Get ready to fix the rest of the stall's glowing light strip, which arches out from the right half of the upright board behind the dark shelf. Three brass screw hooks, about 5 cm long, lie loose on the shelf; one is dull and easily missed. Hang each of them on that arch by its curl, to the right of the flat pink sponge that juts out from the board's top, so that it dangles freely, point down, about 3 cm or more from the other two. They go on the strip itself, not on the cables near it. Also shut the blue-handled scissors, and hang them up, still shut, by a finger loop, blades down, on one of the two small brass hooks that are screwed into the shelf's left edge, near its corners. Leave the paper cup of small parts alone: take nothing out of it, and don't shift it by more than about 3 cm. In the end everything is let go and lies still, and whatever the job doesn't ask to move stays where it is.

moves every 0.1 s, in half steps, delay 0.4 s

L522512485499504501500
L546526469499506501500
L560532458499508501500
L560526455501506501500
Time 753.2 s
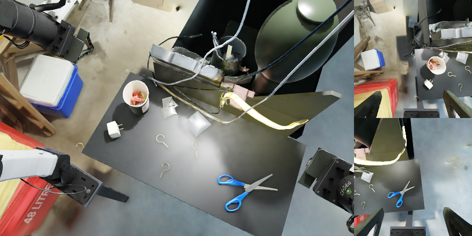C570 R575625267521589541586502450092 L445623342522589540587500450092

L556524456503504503500
L557526458501506501500
L556528459501506501500
L557526460501506501500
L557526458501506501500
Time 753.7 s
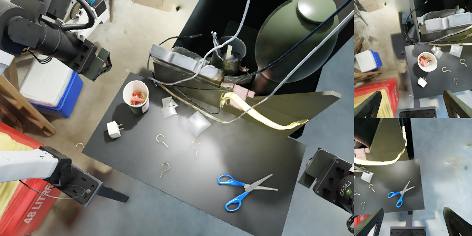C570 R575625267521589541586502450092 L458631334524591533580501441092

L558528459500506503495
L558532462500506503495
L561536465499506504500
L561538462499506504495
L563538460499508504495
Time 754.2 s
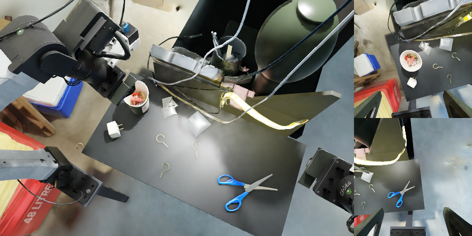C570 R575625267521589541586502450092 L471638323524592529573502432090

L563536460499508504500
L563538460499508504495
L563538460499508504495
L563538460497510506500
L563538460497510506500
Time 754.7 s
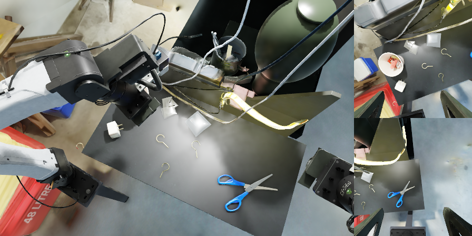C570 R575625267521589541586502450092 L484646314524594525566503425084

L566536460497510503500
L570530459499510499500
L573526459499512499492
L575524459499512499492
L581520458498512496500
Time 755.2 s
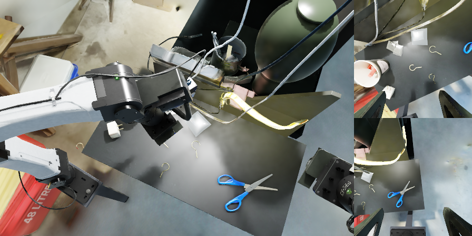C570 R575625267521589541586502450092 L496657305520596519557505418079

L582516457497514494500
L584516456497514494500
L585518454496514496500
L584522453496514496500
L584522450494516494500
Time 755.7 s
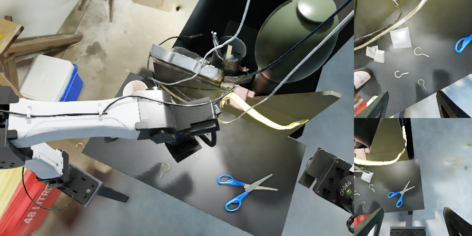C570 R575625267521589541586502450092 L508666296517597516548506413072

L582522449493516496500
L584522447493518496500
L585526446493518496500
L584528444491520497500
L582530446491520497500
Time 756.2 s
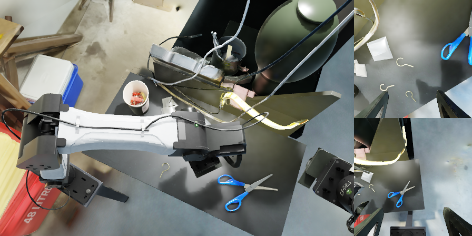C570 R575625267521589541586502450092 L522675288515598513540506409072

L579530446493520499500
L571530446493520499500
L554516458493516499500
L547514462493514499500
L546510466493512496500
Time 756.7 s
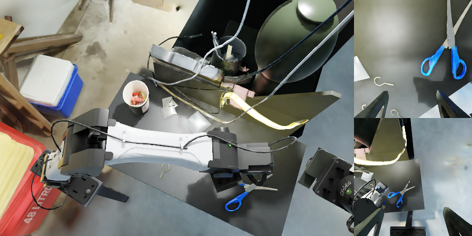C570 R575625267521589541586502450092 L535683280514599509531505405072

L547514465494512494500
L537514467494512497500
L528506471494510497500
L525504477496508496500
L524502478496506496500
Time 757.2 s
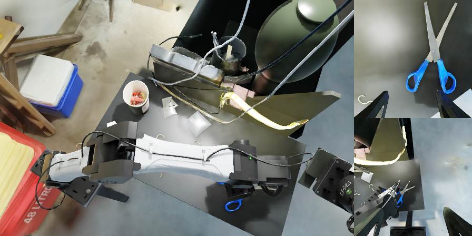C570 R575625267521589541586502450092 L544690274513599506524503403072

L525504477496506496500
L525508477496506496500
L522508477496506496500
L524506478496504496500
L524502478496504496500
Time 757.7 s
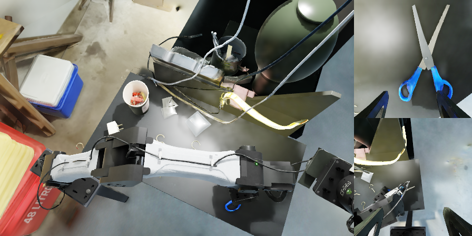C570 R575625267521589541586502450092 L547693272512599505521503402072

L521498481496504496500
L517496483496504496500
L515494484496504496500
L515494484496504496500
L515494484496504496500
